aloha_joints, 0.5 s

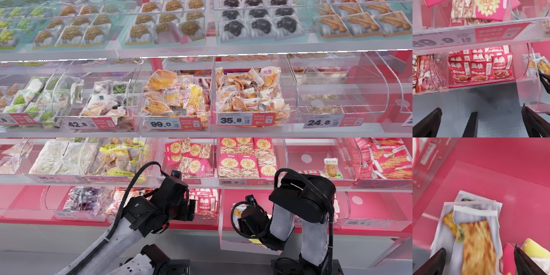R joints 50 105 10 45 26 25, 233 -84 -143, 71 17 -68, 26 -97 2, 75. L joints -39 37 40 -57 -18 -24, 178 177 63, 63 -10 -77, -15 -99 0, 91. Camera -240 34 750, 74 5 -67, 2 -100 -6
[-0.675, 0.647, 0.692, -1.003, -0.317, -0.412, 0.99, 0.871, 1.826, 0.180, 0.781, 0.452, 0.435, 0.82]

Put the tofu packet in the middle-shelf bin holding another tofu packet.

[-0.675, 0.647, 0.692, -1.003, -0.319, -0.412, 1.00, 0.871, 1.830, 0.191, 0.781, 0.446, 0.434, 0.82]
